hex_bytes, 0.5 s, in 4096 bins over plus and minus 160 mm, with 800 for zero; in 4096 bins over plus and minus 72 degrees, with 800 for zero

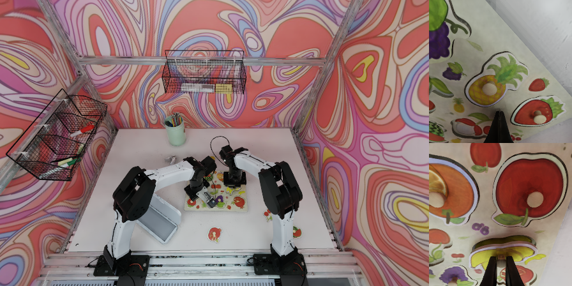R 96 862 449, 2 100 -2, 100 -2 -2, 12. L -75 871 412, 1 100 1, -75 1 -66, 0. Camera 895, 0 76 65, 100 0 0

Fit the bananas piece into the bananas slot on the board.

8228148607FA7F3800FFF800800800800800800FFF
